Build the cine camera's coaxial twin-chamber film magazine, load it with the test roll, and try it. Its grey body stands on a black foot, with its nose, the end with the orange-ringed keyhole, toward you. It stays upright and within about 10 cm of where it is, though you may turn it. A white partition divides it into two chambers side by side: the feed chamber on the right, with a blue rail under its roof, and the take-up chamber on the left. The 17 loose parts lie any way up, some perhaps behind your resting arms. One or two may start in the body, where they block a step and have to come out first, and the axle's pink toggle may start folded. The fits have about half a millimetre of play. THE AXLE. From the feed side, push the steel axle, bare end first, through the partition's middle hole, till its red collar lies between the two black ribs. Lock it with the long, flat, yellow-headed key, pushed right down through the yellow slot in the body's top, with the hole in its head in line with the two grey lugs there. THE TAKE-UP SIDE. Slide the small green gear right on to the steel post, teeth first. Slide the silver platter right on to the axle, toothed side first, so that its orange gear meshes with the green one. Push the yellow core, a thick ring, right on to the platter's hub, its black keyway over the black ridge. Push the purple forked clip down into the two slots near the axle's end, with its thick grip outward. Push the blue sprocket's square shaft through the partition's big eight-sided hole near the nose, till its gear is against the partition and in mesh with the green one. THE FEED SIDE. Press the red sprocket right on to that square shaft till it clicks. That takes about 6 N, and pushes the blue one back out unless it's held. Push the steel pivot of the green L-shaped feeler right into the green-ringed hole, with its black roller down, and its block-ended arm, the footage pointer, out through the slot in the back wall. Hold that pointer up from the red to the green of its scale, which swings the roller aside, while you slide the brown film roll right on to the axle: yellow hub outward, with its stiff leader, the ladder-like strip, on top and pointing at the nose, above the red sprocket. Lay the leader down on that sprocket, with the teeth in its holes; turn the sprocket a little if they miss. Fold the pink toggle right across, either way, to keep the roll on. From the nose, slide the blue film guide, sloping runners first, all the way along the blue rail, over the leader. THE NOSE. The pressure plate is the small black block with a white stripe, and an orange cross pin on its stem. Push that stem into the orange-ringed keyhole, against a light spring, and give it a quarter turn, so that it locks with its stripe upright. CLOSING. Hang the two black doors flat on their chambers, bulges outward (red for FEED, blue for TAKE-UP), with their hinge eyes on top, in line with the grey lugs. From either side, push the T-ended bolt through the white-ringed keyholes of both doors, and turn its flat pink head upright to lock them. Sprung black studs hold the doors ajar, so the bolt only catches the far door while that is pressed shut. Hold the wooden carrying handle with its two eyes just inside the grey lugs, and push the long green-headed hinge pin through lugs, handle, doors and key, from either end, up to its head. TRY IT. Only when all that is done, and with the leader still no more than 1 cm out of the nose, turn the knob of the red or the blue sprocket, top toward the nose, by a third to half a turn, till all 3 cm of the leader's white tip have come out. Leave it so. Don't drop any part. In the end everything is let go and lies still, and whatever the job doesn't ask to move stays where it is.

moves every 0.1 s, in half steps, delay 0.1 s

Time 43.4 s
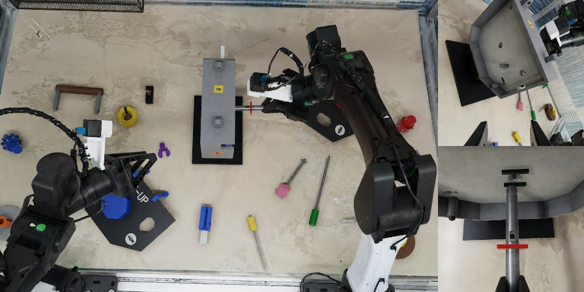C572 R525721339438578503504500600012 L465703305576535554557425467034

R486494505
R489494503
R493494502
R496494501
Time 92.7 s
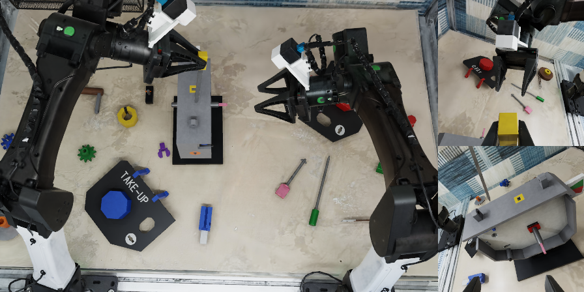C572 R519696333407535502518540590057 L490667338593538499509475403014

R501506502 L485472502544512481490
R499504502 L494480498538512483490
R499504502 L495490495531510485490
R499504502 L492486498528506487490
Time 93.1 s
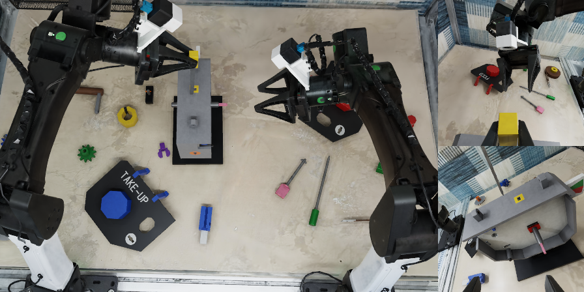C572 R519696333407535502518540590057 L488670338594534500505486401014

R501504502 L492480498528506487490
R501504502 L492476498528506487490
R499504502 L492476498526506488490
R499504502 L493478496524506488490
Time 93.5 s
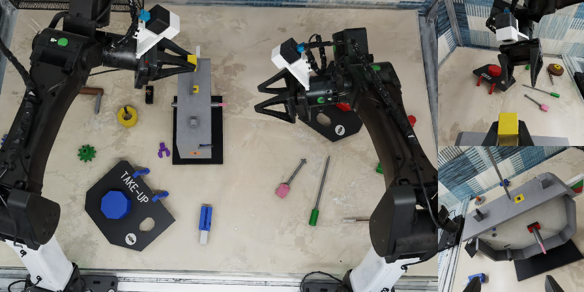C572 R519696333407535502518540590057 L487672339595533501504490401014

R499504502 L493478496522504489490
R501504502 L495476495519504491490
R499504502 L497476497517504492490
R499504502 L496476499517504492490
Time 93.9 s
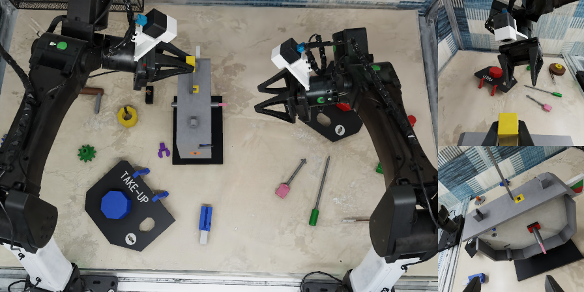C572 R519696333407535502518540590057 L486673338595531501503494400014

R499504502 L496476499515502492490
R501504502 L496476499514502493490
L497476497512502493490
L497478497512502495490
